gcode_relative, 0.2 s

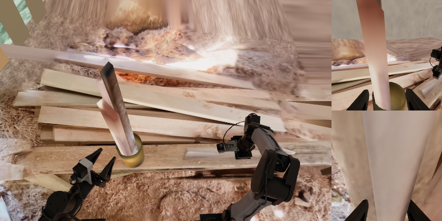R 298 -401 19, -4 0 -100, 100 1 -4, 57. L 219 159 277, 83 -55 9, -56 -83 3, 55. Camera 8 5 979, 48 -7 -88, -4 -100 6

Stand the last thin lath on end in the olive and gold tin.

T1 G91 G1 X0.6 Y0.0 Z-1.2 A0.0 B0.2 C0.0 S57.1
T2 G91 G1 X-6.2 Y4.3 Z2.4 A-0.5 B-0.3 C0.1 S56.3
